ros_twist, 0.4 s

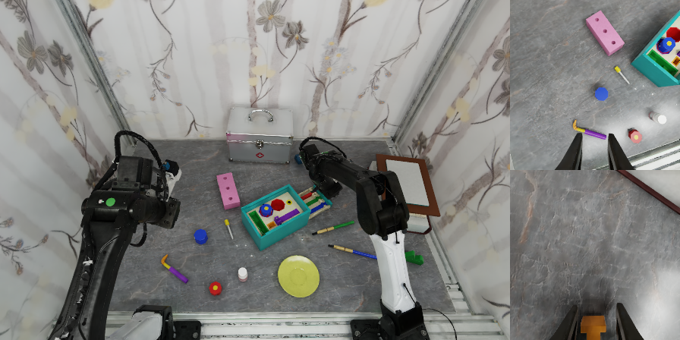R 465 -233 26, 24 -47 -85, -88 -47 1, 37. L 243 267 263, 49 -17 -85, -33 -94 0, 25. Camera -127 59 881, 63 -1 -78, -1 -100 0

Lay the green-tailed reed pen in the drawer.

right_twist: {linear: {x: -0.019, y: 0.032, z: 0.105}, angular: {x: -0.01, y: 0.07, z: 0.11}}
right_gripper: {position: 0.038}
left_twist: {linear: {x: 0.000, y: 0.000, z: 0.000}, angular: {x: 0.00, y: 0.00, z: 0.00}}
left_gripper: {position: 0.025}
